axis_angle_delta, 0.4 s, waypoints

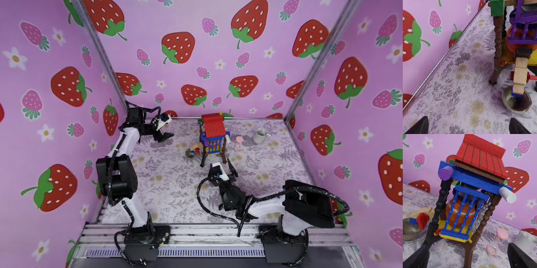R 257 -28 206, 99 14 3, 12 -93 36, 79. L 460 232 226, 48 -72 -50, -88 -41 -24, 80. Camera -124 55 882, 64 0 -77, 0 -100 -1

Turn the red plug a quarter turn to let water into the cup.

done
